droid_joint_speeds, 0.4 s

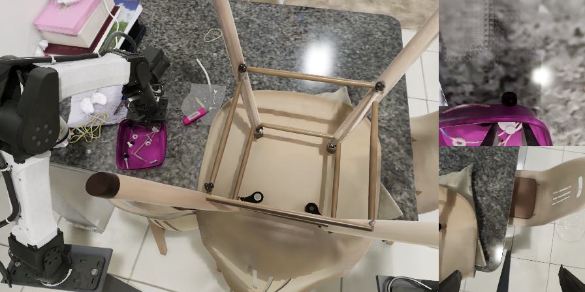R joints -12 77 99 -84 -7 -11, 276 -438 315, 50 2 -87, 2 -100 -1, 92. L joints -20 121 88 -52 -2 -21, 389 265 17, 8 1 -100, 3 -100 -1, 21. Camera -93 -4 707, 53 10 -84, 11 -99 -5

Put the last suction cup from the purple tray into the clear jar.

[0.00, 0.00, 0.00, 0.00, 0.00, 0.00, 0.00, -0.01, 0.00, -0.01, 0.02, -0.02, -0.03, 0.89]
